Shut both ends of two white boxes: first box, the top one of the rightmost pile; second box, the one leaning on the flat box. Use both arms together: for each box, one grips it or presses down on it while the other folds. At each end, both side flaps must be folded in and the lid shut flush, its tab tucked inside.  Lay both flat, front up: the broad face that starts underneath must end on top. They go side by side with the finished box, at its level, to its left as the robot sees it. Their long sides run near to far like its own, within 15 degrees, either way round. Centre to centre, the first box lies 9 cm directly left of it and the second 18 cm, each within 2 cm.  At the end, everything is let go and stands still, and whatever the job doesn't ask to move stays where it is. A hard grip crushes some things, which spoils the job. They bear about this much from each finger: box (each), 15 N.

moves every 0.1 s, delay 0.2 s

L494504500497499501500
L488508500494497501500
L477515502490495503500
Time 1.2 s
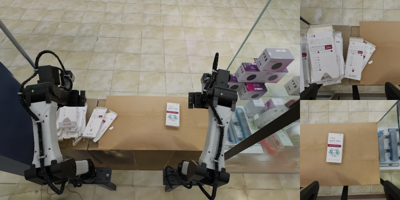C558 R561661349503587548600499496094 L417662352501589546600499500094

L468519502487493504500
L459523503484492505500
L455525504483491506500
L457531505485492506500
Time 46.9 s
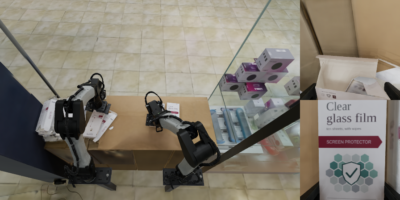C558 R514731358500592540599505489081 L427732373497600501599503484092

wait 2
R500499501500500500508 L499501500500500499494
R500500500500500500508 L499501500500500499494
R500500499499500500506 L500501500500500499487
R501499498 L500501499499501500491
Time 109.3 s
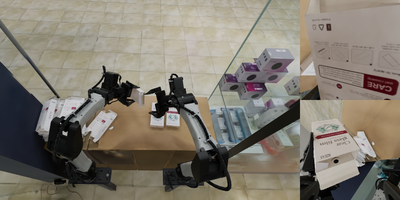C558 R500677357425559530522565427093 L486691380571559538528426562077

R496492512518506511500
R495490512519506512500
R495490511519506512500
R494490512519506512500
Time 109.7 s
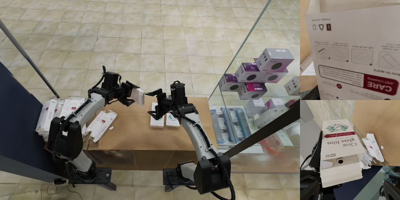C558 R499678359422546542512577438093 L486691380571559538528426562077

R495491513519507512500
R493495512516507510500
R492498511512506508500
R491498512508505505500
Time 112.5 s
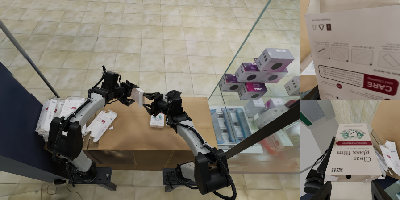C558 R495680365421528555498587451057 L486691381571559538528426562077

R495501506
R495502507
R495503506
R496503504 L501501498
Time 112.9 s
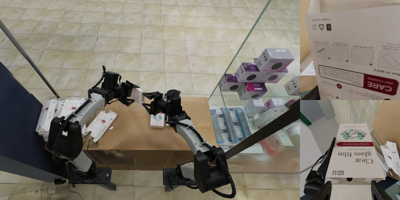C558 R494681367421529554498587451057 L486691381571559539528426562077

R497503502499500500500 L502500497
R499504499497500499500 L503500496
R500505496496499498500 L503500496
R506502489495499498500 L503500496
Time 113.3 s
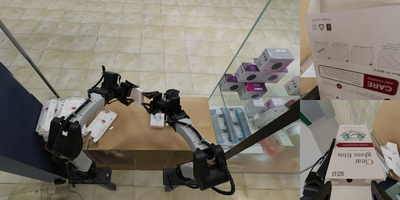C558 R493681367421529554498587451057 L485691382570559540528426562077

R512500482495499498500 L503500496
R519495473496500498500 L503500496
R523491466497500498500 L501500498
R516490468499500499500 L498501501
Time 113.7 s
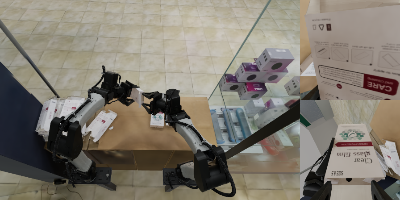C558 R494680366421530554499586449057 L486691381571559538528426562077

R505496472499500498500 L497502502
R494508479496498498500 L497501502
R489514484495498498500 L497501502
R493515489495499498500 L497501502
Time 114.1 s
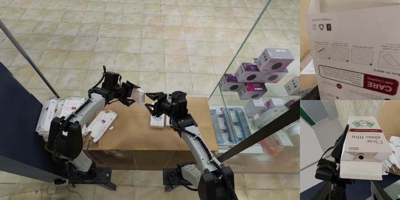C558 R497670358421526556497589455057 L487691380572558537528426561077

R499515493495500498500 L497501502
R503515495495501498500 L497501502
R504514495495501498500 L497501502
R504514495495501498500 L498501502
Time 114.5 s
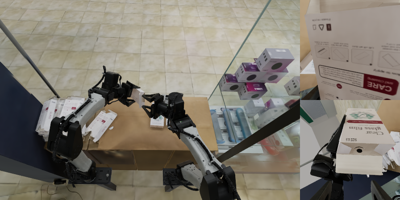C558 R494671357421527554498589454057 L487691380572558537528426562077

R503514495495501499500 L498501502
R503513495496501499500
R503510495497500499500
R502505497
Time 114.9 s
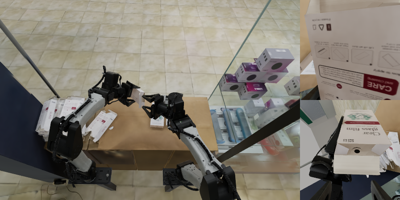C558 R495672357421528554499588452057 L486691380572559537528426562077

R501500498
hold
hold
hold
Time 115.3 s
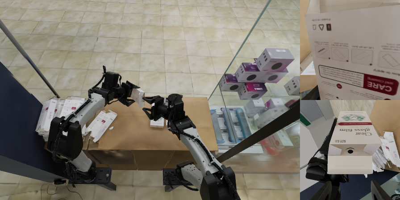C558 R495674356421530554499587450057 L486691380571559538528426562077

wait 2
R495499503501501500500
R490498506
R488499508
R488500511502500501500
R491499514
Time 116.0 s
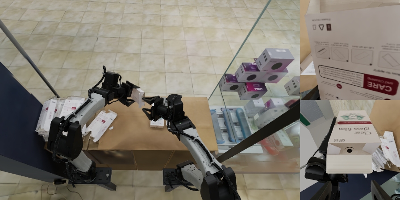C558 R494675355421531554500587450057 L486691380571559538528426562077

R493498514502500502500
R496498512
R499499510501500501500
R504498503 L502499499
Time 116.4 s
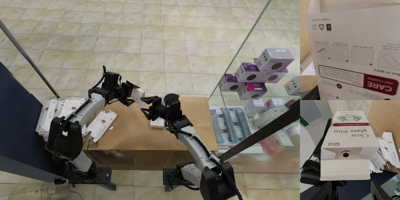C558 R492677357421532553500586449057 L486691381571559538528427562077

R508497496500501500500 L502499498
R504492491501502500500 L501499499
R498487486502503500500
R487485489502502500500
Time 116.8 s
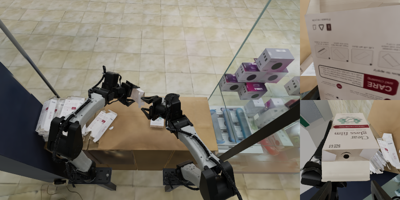C558 R494676356422531554500586449057 L486691381571559538528427562077

R479487492502501501500 L502499498
R477493505 L502499499
R476493515502501502500
R478496524502501502500
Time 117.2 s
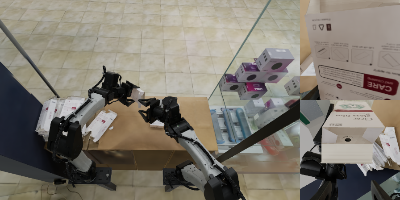C558 R489674352421530553501587451057 L486691381571559538528427562077

R479493527504501503500
R487488522505500504500
R494486516505499504500
R503484512505499504500
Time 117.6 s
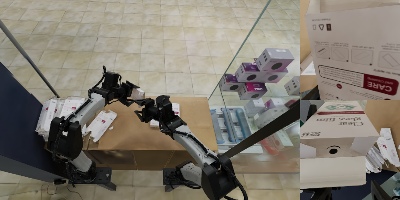C558 R484680355422535551503584446057 L486691380571559538528426562077

R509485510504499504500
R515486512505499504500
R520487513505500503500
R523491516506502501500
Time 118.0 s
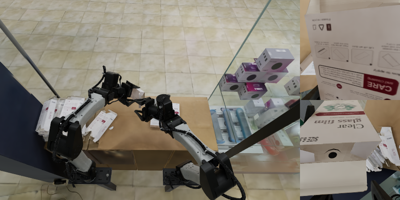C558 R484680356419534549502584445057 L486691380571559538528427562077

R524494518506503500500
R517499516503501498500
R509503513500497498500
R502505515498496497500
